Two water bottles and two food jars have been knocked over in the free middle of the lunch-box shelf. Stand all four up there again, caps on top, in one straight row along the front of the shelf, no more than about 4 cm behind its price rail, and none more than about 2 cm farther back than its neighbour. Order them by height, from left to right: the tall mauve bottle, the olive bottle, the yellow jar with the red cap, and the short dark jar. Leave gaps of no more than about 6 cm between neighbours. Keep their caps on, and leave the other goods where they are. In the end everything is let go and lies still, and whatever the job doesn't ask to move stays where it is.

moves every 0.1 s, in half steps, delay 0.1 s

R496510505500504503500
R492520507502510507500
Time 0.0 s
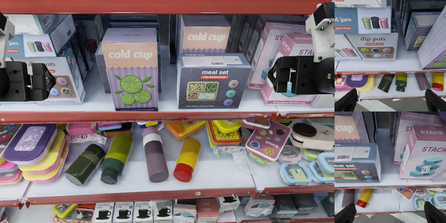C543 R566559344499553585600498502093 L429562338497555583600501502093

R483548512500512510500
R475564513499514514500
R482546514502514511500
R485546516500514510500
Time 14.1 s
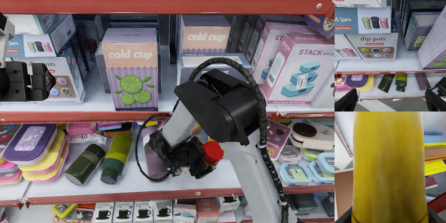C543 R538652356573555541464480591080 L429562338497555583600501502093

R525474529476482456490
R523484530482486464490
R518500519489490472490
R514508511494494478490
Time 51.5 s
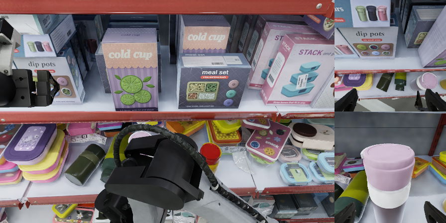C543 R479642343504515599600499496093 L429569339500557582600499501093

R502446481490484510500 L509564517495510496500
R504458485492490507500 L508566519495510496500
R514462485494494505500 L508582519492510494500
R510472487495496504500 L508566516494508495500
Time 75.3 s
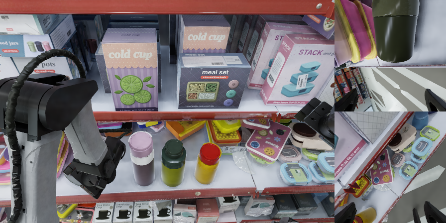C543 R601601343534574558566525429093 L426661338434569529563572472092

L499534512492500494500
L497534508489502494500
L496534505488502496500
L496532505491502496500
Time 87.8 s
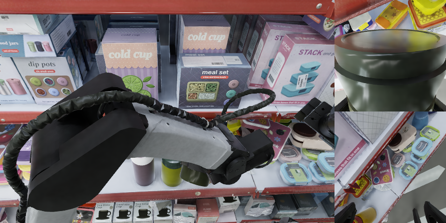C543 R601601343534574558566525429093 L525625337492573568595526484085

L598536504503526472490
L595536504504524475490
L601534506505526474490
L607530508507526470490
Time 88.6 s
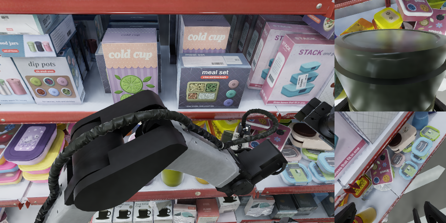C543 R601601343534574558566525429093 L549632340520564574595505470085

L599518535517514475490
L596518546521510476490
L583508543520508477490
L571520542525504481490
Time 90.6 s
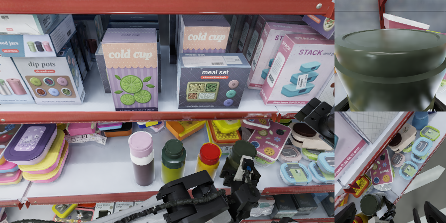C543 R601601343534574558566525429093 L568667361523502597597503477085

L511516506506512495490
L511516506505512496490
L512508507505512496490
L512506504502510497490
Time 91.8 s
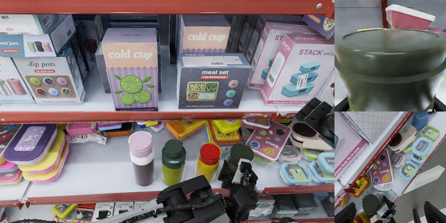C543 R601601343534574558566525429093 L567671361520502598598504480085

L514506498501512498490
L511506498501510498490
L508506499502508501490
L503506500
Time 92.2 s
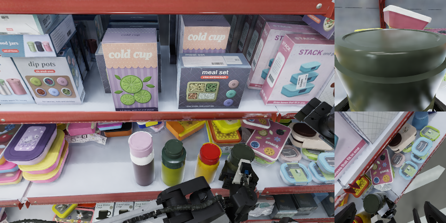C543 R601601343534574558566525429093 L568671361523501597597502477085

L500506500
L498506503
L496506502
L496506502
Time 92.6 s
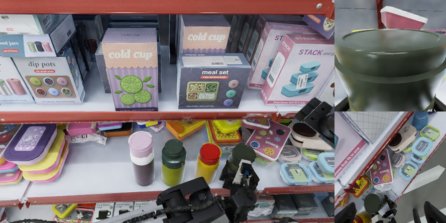C543 R601601343534574558566525429093 L569671360525500597597502475085

L496506502
L496506502
L496506502
L496504502
L496506502
L496506502
L496506502
L496504502
L496504502
L496504502
L497506500
L497504500
L497504500498500503514
L497504500498500503508
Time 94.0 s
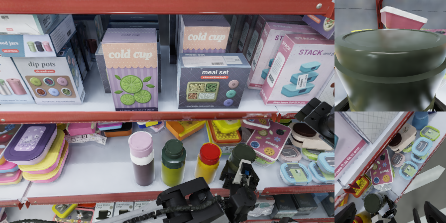C543 R601601343534574558566525429093 L569671361525500597597502475085

L497504500498500503508
hold
L504496495
L505494496
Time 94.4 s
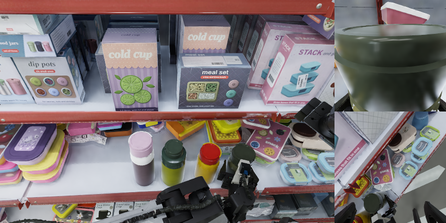C543 R601601343534574558566525429093 L568673361525501597597504475092

L502472484502498494500
L500448470504494488500
L499436459505496486500
L505424454507496485500
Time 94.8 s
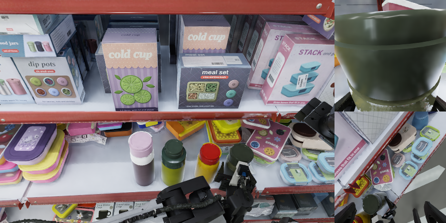C543 R601601343534574558566525429093 L566674359524503597597506476092

L514406468507502485500
L521392486508504486500
L522384497508506486500
L524380495511506486500
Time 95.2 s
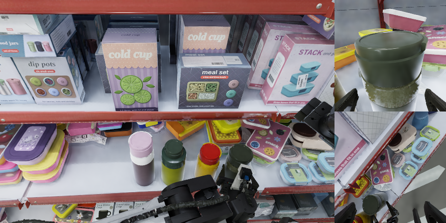C543 R601601343534574558566525429093 L565668354524503597597507476092

L519390495508506489500
L516400495508504493500
L526410502504504498500
L537414511502504501500
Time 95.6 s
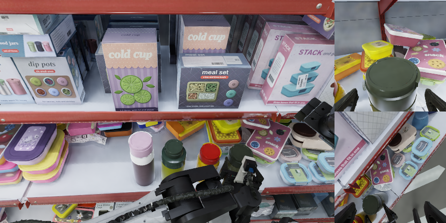C543 R601601343534574558566525429093 L565656354524502597597507476092

L544404521499504504500
L547394531498504506500
L530396523490506510500
L512400514483510512500
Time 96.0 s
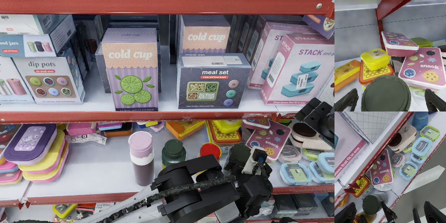C543 R601601343534574558566525429093 L569646356525504597596511475092

L479410491475516516500
L455422476470520520500
L440442470470520520500
L439454468471520518500
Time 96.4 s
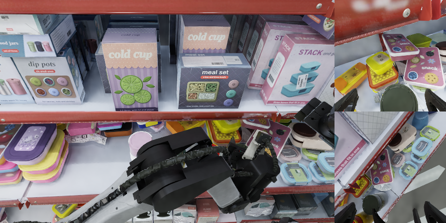C543 R601601343534574558566525429093 L563633355529519594593519468092

L457472474479516511500
L453482472479516511500
L449482468479518511500
L459482474484514508500
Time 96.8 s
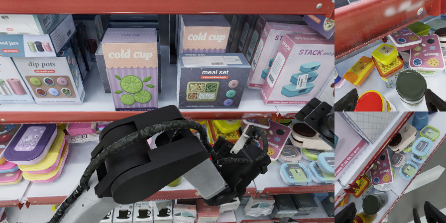C543 R601601343534574558566525429093 L552630351533534588588524458092

L461468478485514506500
L460468477485514506500
L445476470483516512500
L441474472483516512500
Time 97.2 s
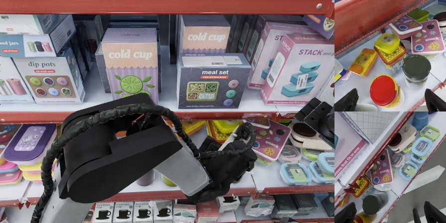C543 R601601343534574558566525429093 L543628347534544583583527451092

L447474474484516511500
L451480472484516511500
L457484474486516509500
L459488474487516507500
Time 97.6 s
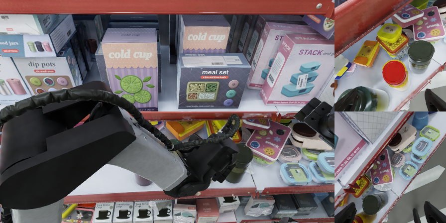C543 R601601343534574558566525429093 L532625343535554577578528444092

L476490482491512506500
L482488484492510504500
L485488486493510502500
L486486489494508501500
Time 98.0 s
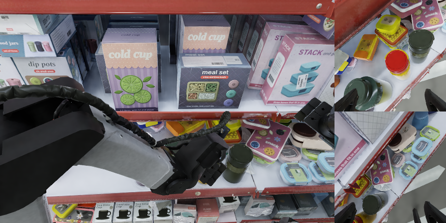C543 R601601343534574558566525429093 L526625340536560571575528439092

L484484491497508500500
L492484491498508499500
L492486491498508499500
L493484492497506498500
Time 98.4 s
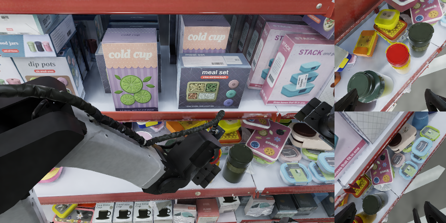C543 R601601343534574558566525429093 L522626338536563569572527437092

L492482494497506498500
L496482495498506496500
L498484496
L500486497500504497500
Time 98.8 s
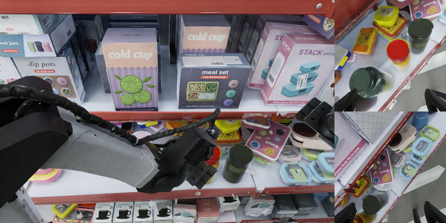C543 R601601343534574558566525429093 L520625337537565566571526435092

L501484498
L503482500
L506480502502504494500
L506482502502502494500
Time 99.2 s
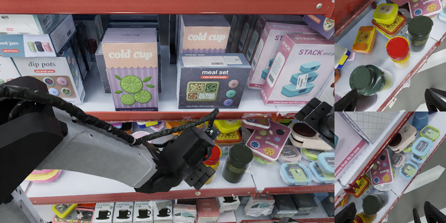C543 R601601343534574558566525429093 L519626336537566565570526434092

L508482503502502494500
L509482502502502494500
L509484502502502494500
L506488502
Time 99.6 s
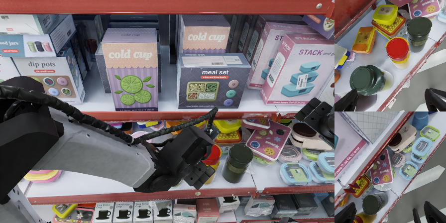C543 R601601343534574558566525429093 L519625336538566565570525434092

L506492502
L503494502
L503496502
L503496502
L503496502
L503496502
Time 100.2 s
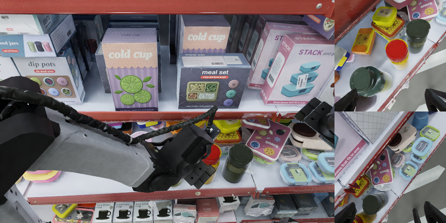C543 R601601343534574558566525429093 L520624336539565565570525433092

hold
hold
hold
hold
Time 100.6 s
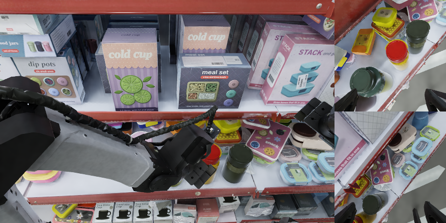C543 R601601343534574558566525429093 L520624336539565565570525433092

hold
hold
hold
hold
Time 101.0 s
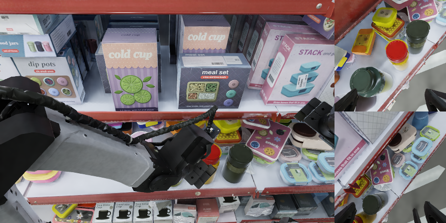C543 R601601343534574558566525429093 L520624336539565565570525433092

hold
hold
hold
hold
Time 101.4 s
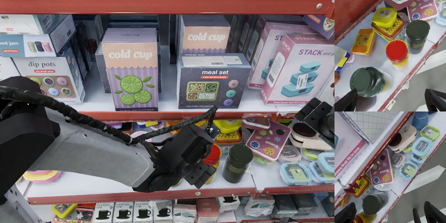C543 R601601343534574558566525429093 L520624336539565565570525433092

done
